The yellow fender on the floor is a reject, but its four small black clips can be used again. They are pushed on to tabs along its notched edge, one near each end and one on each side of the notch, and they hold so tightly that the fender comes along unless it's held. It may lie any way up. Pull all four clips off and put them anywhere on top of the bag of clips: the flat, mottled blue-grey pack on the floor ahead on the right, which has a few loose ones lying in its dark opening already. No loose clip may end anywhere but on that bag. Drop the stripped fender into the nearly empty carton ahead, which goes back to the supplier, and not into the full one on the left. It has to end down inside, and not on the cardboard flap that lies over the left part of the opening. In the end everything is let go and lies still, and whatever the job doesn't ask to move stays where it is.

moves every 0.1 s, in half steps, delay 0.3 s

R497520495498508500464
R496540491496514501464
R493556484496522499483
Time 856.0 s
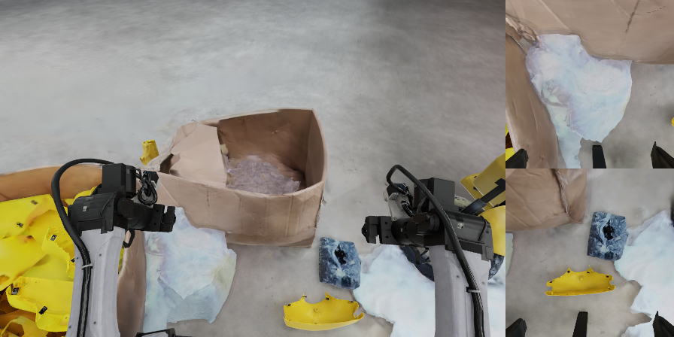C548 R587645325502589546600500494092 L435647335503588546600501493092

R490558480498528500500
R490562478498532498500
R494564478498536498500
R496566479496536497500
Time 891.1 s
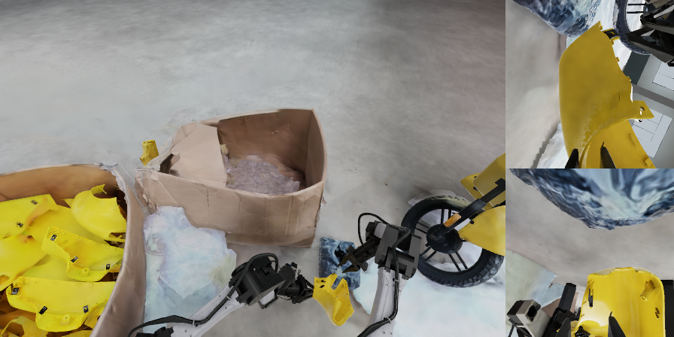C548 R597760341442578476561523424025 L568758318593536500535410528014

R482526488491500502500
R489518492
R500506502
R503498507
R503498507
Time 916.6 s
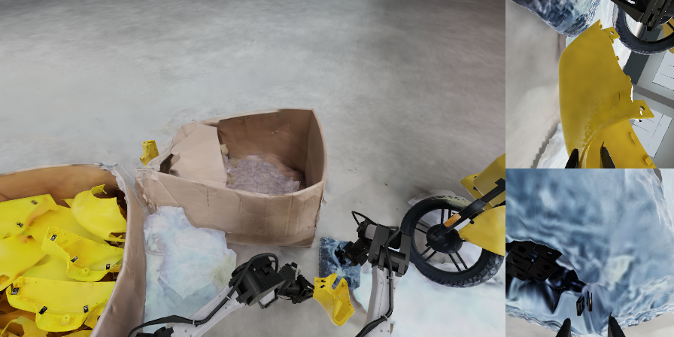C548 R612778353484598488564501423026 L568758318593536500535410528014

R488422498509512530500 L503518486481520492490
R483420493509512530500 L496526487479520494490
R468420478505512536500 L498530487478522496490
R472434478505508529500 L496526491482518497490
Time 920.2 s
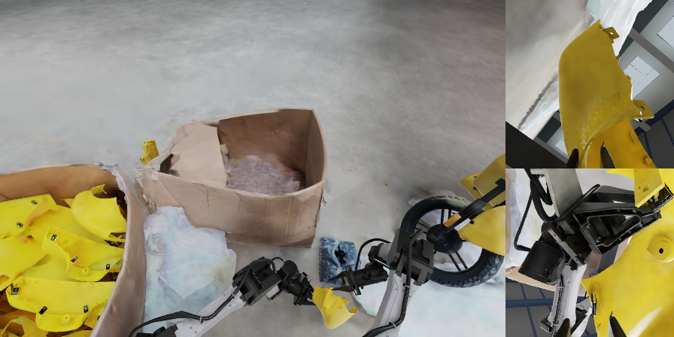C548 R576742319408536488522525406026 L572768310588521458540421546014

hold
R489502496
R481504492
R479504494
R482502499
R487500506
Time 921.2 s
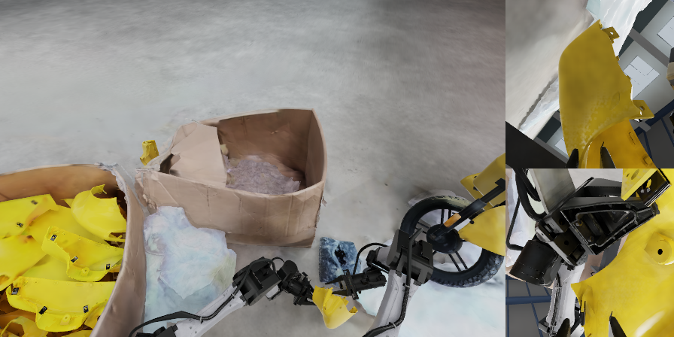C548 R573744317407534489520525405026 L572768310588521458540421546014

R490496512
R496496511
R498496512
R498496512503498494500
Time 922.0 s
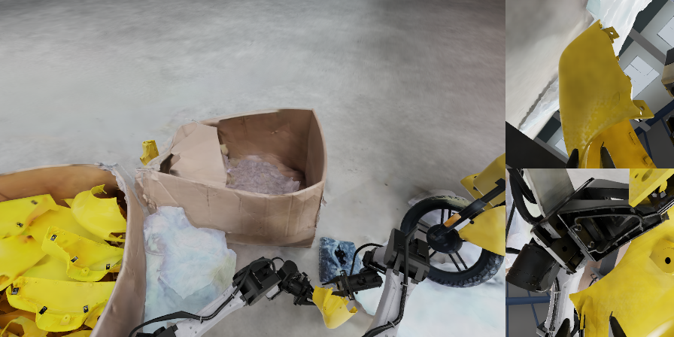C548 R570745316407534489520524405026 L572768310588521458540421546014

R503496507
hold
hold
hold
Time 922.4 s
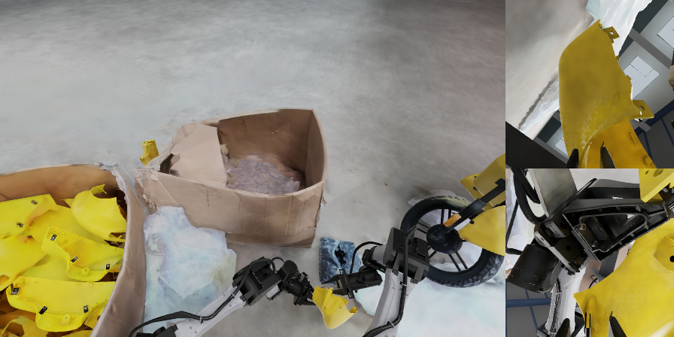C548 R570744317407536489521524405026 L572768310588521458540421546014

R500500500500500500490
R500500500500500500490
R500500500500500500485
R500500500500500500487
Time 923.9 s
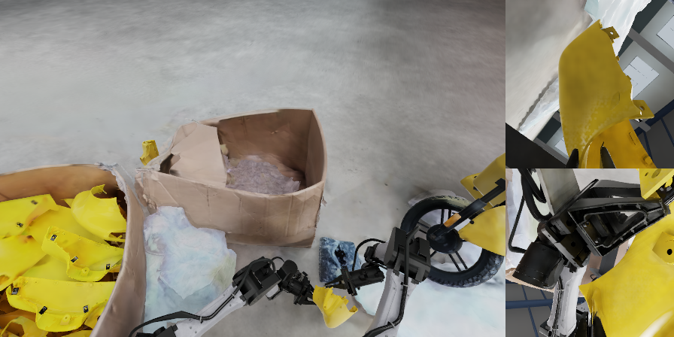C548 R574742320408537489522525406004 L573768310589521458540420545014

R568540551526486460497 L499502496
R565542553524488462497 L498502498
R561546554521488463497 L498502498
R557546554519488463497 L498502498
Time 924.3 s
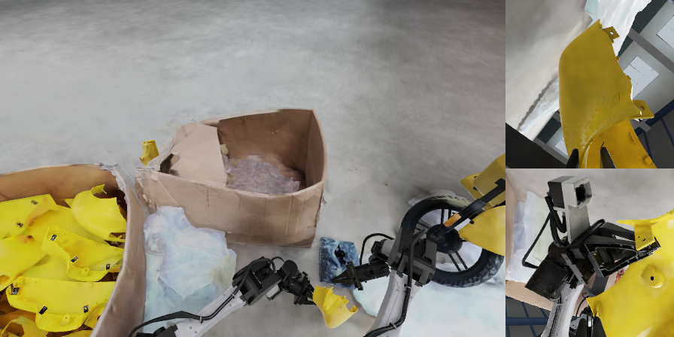C548 R584748327416554492531535412004 L573768310589521458540420545014

R553550555519488463497 L498502498
R547554552517488463497
R548558550515488464497
R546560547513490464497
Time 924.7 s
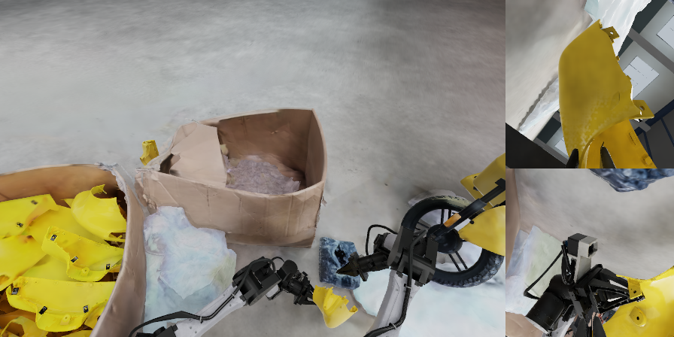C548 R593754338429571498543541420004 L573768310589521458540420545014

R546568545513490464497
R542576536510490467497
R526566513502492478497
R521566506500494480497
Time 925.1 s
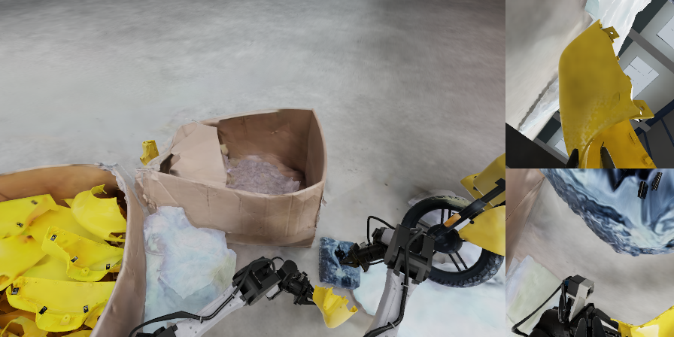C548 R601760350446584507557543429004 L572768310588521458540421546014

R522564510504492478497
R522564512504492478497
R516558501499494484497
R513556496499494486497
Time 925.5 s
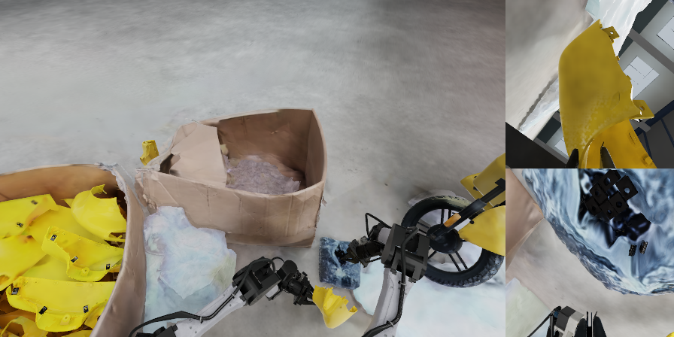C548 R605765355456589512563540434004 L572768310588521458540421546014

R511556496501494486497
R508556491498494487497
R501556482496494491497
R498558477493494493497
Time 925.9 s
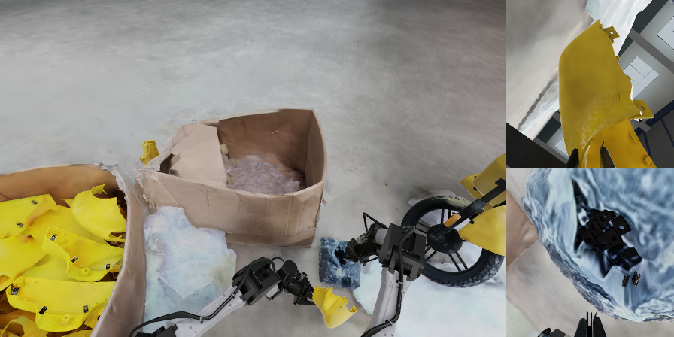C548 R608769359464592516568538437004 L572768310588521458540421546014

R499558475493494493497
R497558475493492493497
R495554471493494495497
R494550468491494496497
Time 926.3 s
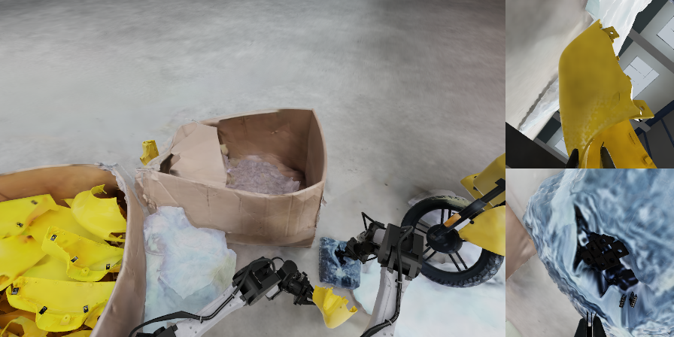C548 R609771362469593520571536440004 L572768310588521458540421546014

R492548466490496498497
R490546466490496500497
R490546466490496500497
R490544466488496500497
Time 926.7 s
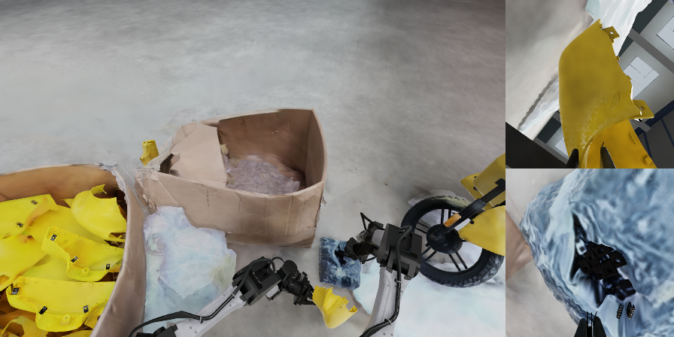C548 R610773363472594521573535442004 L572768310588521458540421546014

R491536470490498500497
R495520483
R499506494
hold
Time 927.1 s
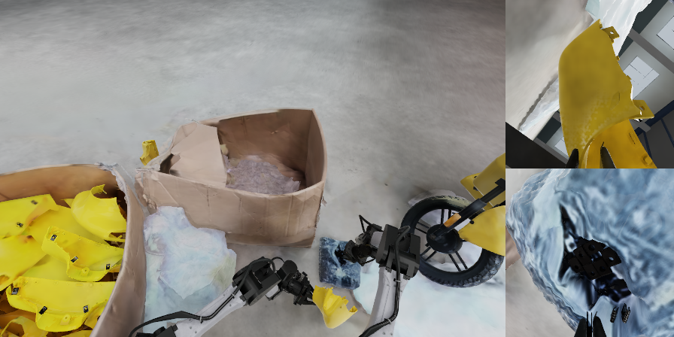C548 R609778359471594517574533441004 L572768310588521458540421546014

hold
hold
R500494502500500500530
R500488502500500500530
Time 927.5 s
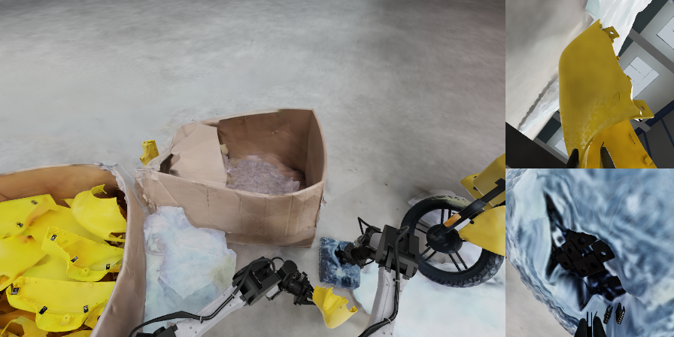C548 R609778358472595516574532441004 L572768310588521458540421546014

R494472489503492505519 L500502500
R488456477504484509500 L502504500498498500490
R484440466510478512500 L502506500
R487424473516476513500 L502508502496496501490
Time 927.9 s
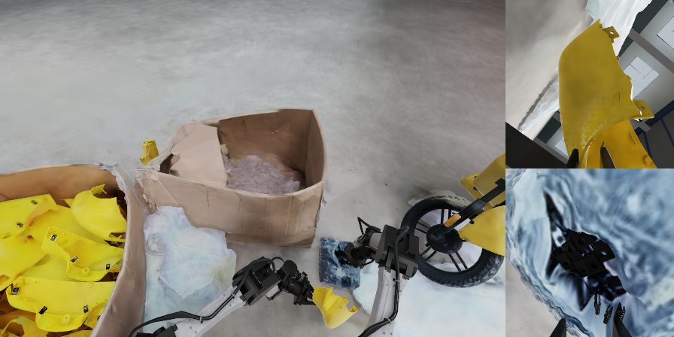C548 R608779357471595514574532441032 L572768310588521458540421546014

R486426465518476514500 L501510504495496503490
R489432461518476514500 L503512505497496504490
R485438459520476514500 L503514505497494504490
R485438459520478514500 L503516507497494504490
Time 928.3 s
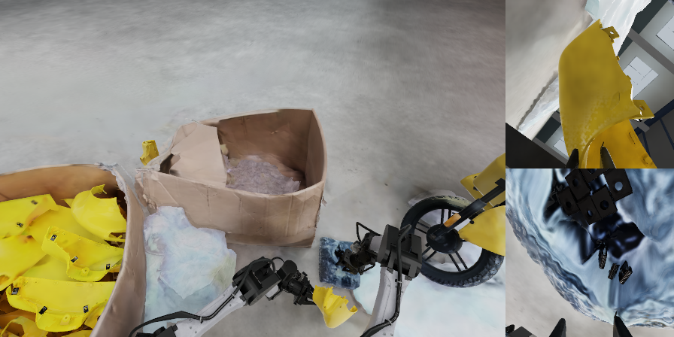C548 R602775347463592509579537451032 L573768310589521458540421547014

R483440460520478514500 L503516507495494503490
R483442462520478512500 L503518505495494503490
R481444460520478512500 L503518505495494503490
R481446460520478514500 L503518507498494502490
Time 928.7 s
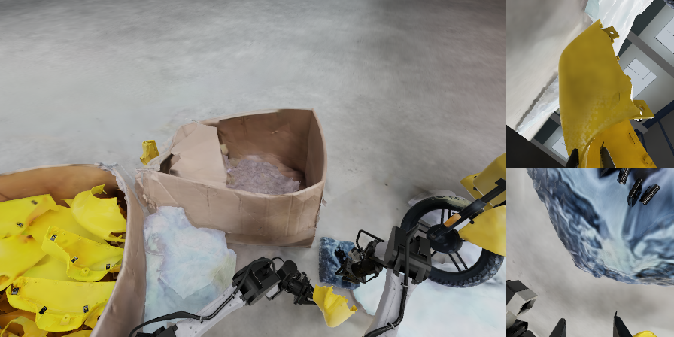C548 R597770335454589506581544462032 L573768311589521459540422548014

R494454480519484510500 L505514507
R496460487519486508500 L505512505
R496462489519488508500 L505510505
R494464487517490509500 L505510505
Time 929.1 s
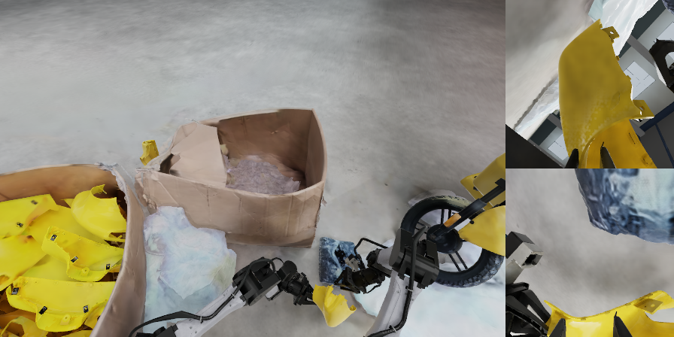C548 R592767325448585503582550472032 L572769311589522460541423550014

R497466495515492507500 L504510503
R498470502515492507500 L502506502
R499474508515494505500
R498476510515496505500
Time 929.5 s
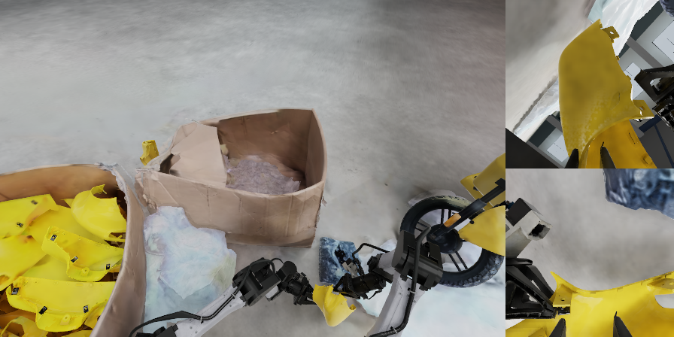C548 R588765319444583501581555480032 L573770311590522462540423550014

R499478508513496505500
R500480510513496505500
R500482512513496505500
R498484512513498505500
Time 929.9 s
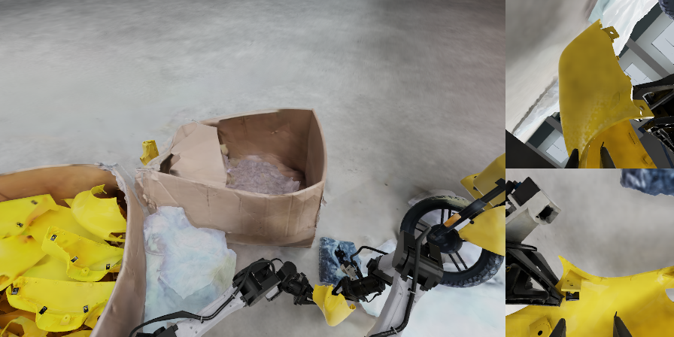C548 R586765316442581499580558485032 L573771312590521462540423550014

R500484512511500504500
R502484513509502504500
R505484517507502503500
R505484517507504503500
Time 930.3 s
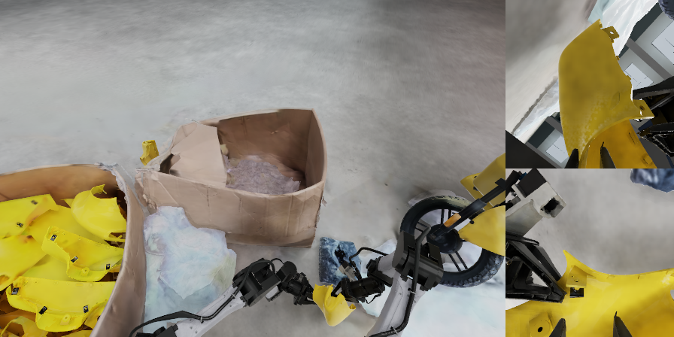C548 R585765315440580499580559489032 L573771312590521462540423550014

R507486518508504501500
R507486518508504501500
R509488516506502501500
R510490512
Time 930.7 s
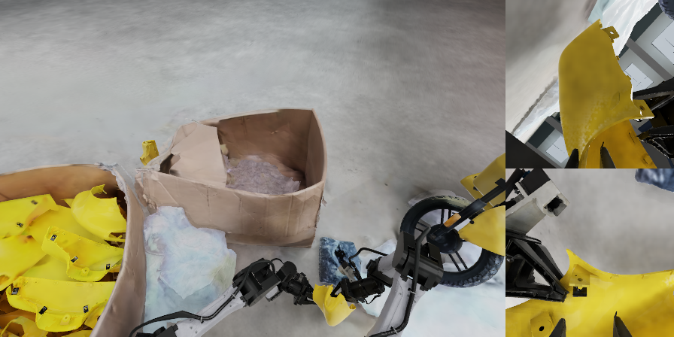C548 R585764315440580500579560490032 L573771312590521462540423550014

R508492510
R507494507
R505496507
R504500503
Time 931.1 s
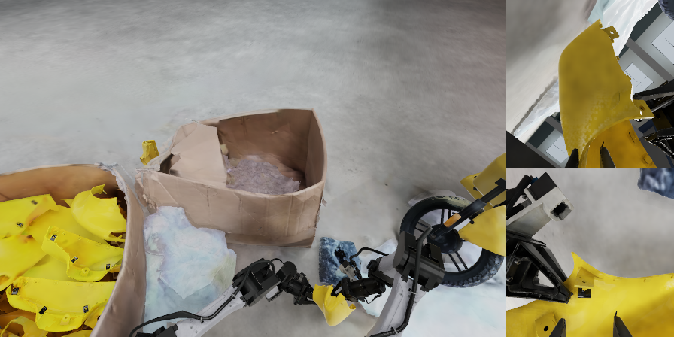C548 R585763317439579502579561491032 L573771312590521462540423550014

hold
hold
hold
R491508502
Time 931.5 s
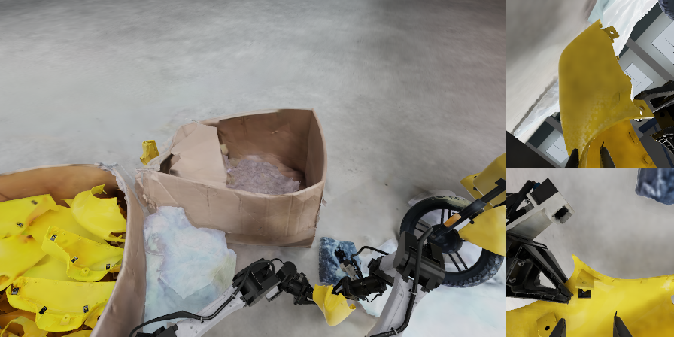C548 R586763318439579503579561491032 L573771312590521462540423550014

R483514505
R478518508
R473518503
R472518497493502503500
R473520491493502503500
R472524487493502503500
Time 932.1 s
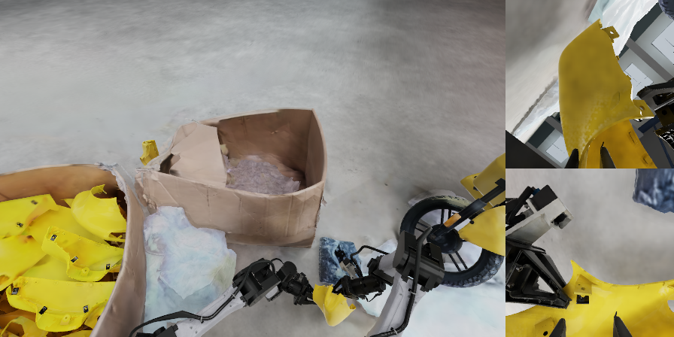C548 R585763320440580505580560493032 L573771312590521462540423550014

R467528482491502504500
R462530475489500506500
R463528469486500508500
R467524467486500508500
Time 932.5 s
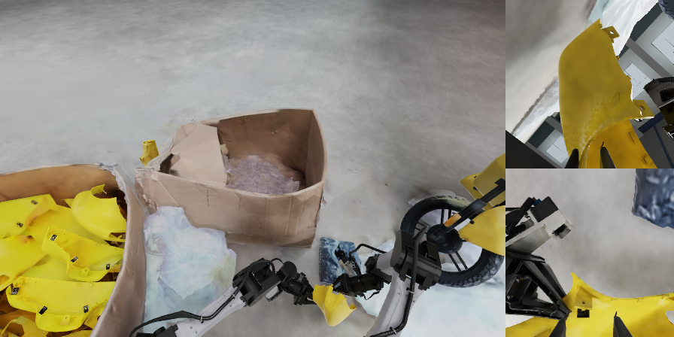C548 R585764322442581507581558494032 L573771312590521462540423550014

R471520470489502506500
R473520472489502506500
R473520470489500506500
R473518470489500506500
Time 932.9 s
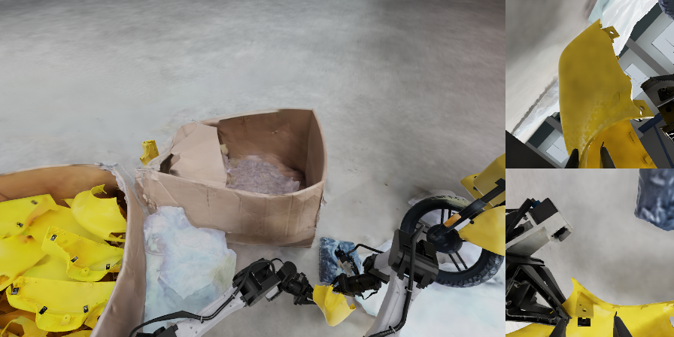C548 R584765322442581507581559494032 L573771312590521462540423550014

R476516475489500504500
R487508485493500503500
R495504495
hold
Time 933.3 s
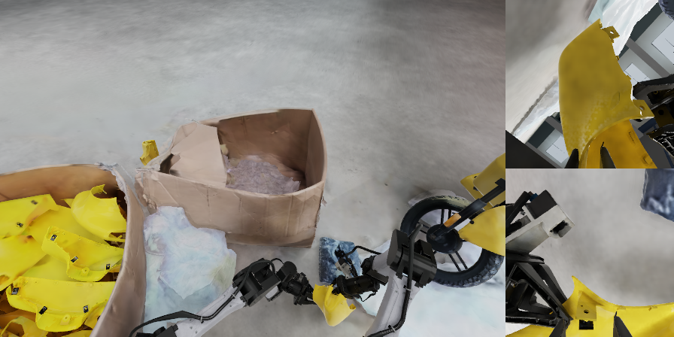C548 R581767319440580503579560491032 L573771312590521462540423550014

hold
hold
R500500500500500500490
R500500500500500500490
R500500500500500500482
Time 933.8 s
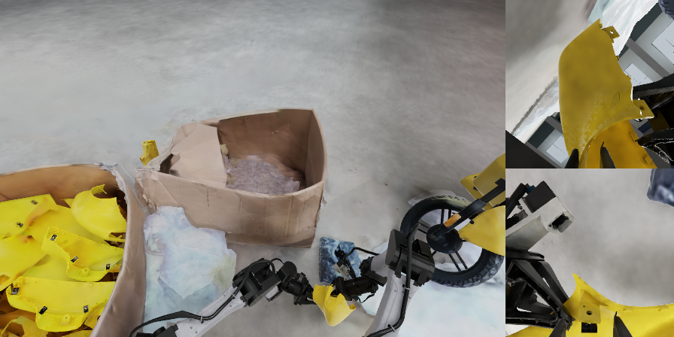C548 R581768319439580503579560490032 L573771312590521462540423550014

R500500500500500500484
R500500500500500500487
R500500500500500500490
R500500500500500500495
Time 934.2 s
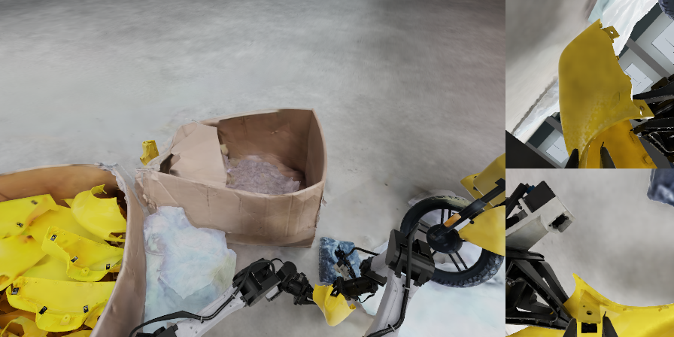C548 R581768319440580503579560490011 L573771312590521462540423550014

R505496497500500500495
R507490495500500500495
R514482492
R521474488
R534462490505498495491
R547452497510496488491 L501502506
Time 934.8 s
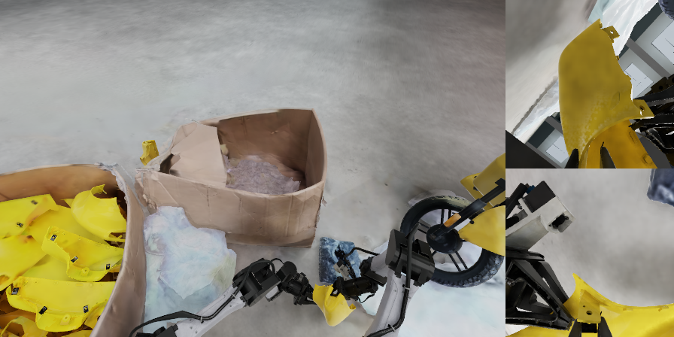C548 R581768319439579502579561490010 L573771312590521462540423550014

R561458524517494477491 L501504506
R570470550522492470491 L499504508
R573486565522490468491 L497504504
R577496576523490466491 L497504504
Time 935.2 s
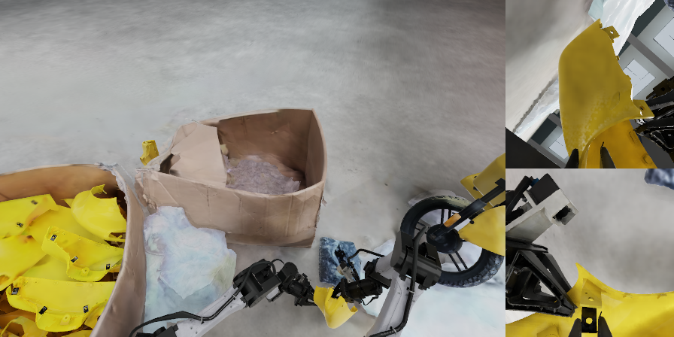C548 R583764316440580503579560489010 L574770310589521460540422549014

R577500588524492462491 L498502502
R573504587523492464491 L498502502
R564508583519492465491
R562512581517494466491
